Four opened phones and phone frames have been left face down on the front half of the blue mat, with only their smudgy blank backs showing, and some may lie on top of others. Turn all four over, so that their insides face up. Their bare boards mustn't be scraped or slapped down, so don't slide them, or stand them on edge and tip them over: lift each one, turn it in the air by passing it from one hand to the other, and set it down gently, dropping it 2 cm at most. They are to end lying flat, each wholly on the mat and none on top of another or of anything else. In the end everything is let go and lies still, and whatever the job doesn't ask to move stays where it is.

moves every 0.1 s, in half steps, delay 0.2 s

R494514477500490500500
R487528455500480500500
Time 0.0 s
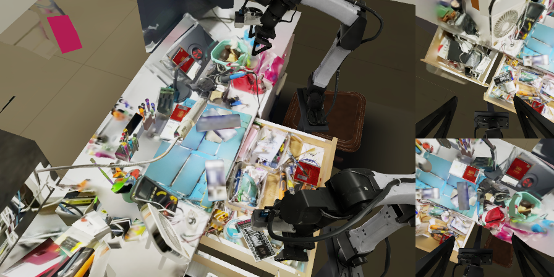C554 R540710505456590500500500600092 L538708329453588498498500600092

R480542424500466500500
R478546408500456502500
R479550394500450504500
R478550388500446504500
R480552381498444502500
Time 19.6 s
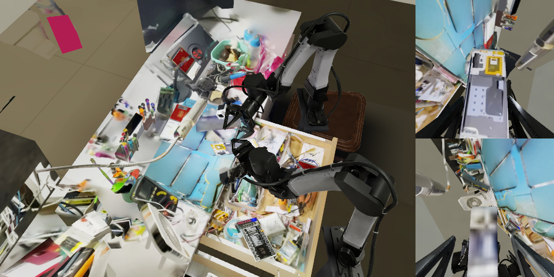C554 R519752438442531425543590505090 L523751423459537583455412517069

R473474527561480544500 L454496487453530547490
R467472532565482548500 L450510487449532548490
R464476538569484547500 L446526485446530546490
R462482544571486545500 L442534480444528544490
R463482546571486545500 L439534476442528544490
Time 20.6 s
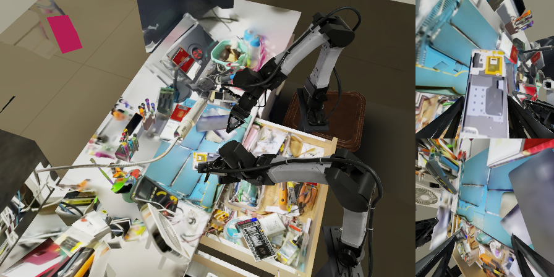C554 R519762452444569454514562577090 L507760414455570556503439579069

R476492579576484534500 L437530450436522539490
R476502583574484531500 L437532450437520535490
R479516585573486527500 L435534452439518532490
R473532571560490520500 L434544465449514527490
R466544556547494511500 L431550479458512522490
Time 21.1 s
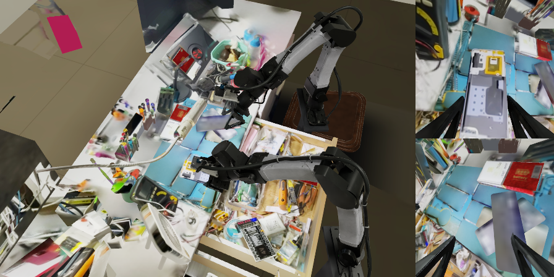C554 R515763463433571477495526597090 L498766406444576534524476594069

R478544538532496503500 L448538487473508513490
R495534531522500496500 L467520491484506506490
R500514522514500499500 L478502496494504505490
R500510518508502499500 L480496500
R500510516506504499500 L484500502
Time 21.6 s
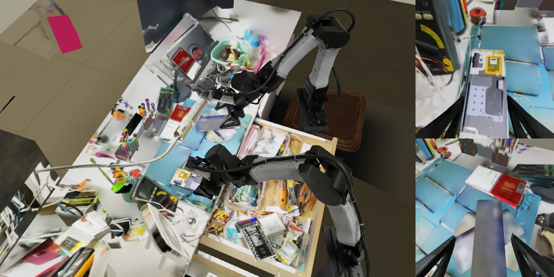C554 R511768469428569489488504599090 L491773402438576521531499595069

R500512516506504497500 L484502502
R502512516506504497500 L484502502
R501512514506504497500 L484502502
R502512516506504497500 L484502502
R501512514506504497500 L484502502
R503512514506504497500 L488502503
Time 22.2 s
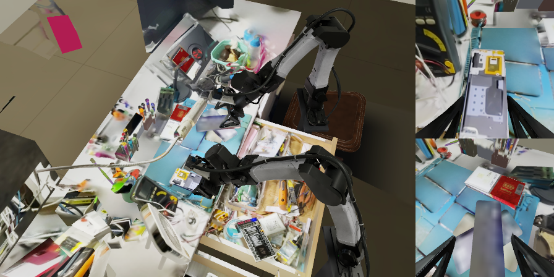C554 R511768470428568489488503599090 L490773402437575520531501595069

R503512514506504495500 L494504505
R503512514504504496500 L501504506
R501512512 L501502506
R501512512 L501502506
R501512512 L501502506
R501512512 L501502506
R501512512 L501502506
R501510512 L500502504
R501506510
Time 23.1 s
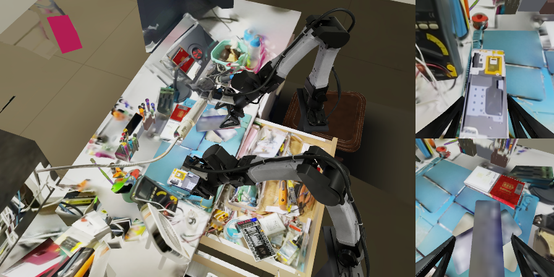C554 R511768470428569490488502599090 L488773402437575520531501595069

R501502506
hold
hold
hold
hold
